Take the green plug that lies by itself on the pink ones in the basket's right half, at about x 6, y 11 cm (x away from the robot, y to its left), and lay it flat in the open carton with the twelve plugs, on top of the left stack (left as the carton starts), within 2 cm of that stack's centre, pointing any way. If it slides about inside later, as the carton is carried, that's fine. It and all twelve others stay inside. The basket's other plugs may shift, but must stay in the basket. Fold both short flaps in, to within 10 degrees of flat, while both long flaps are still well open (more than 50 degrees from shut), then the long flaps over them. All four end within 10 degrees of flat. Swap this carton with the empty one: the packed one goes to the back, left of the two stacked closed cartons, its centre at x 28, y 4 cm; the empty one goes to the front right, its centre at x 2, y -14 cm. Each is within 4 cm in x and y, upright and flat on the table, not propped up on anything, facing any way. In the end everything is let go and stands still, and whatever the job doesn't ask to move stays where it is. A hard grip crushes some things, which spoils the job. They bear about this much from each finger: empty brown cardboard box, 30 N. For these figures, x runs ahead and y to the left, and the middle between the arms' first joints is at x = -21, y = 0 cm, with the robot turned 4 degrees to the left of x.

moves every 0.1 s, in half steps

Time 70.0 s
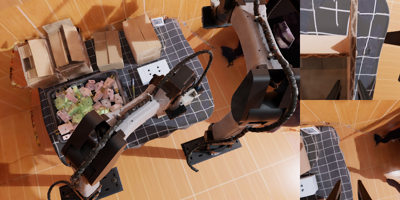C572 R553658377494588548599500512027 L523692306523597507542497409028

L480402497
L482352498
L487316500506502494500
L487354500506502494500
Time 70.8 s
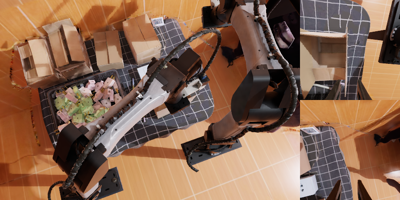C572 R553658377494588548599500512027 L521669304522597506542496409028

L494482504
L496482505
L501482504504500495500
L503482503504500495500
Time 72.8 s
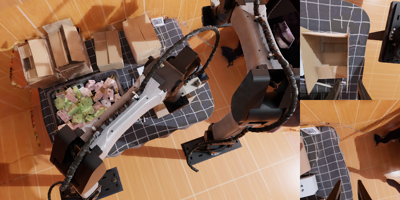C572 R553658377494588548599500512027 L520667305523597508542497409028

done
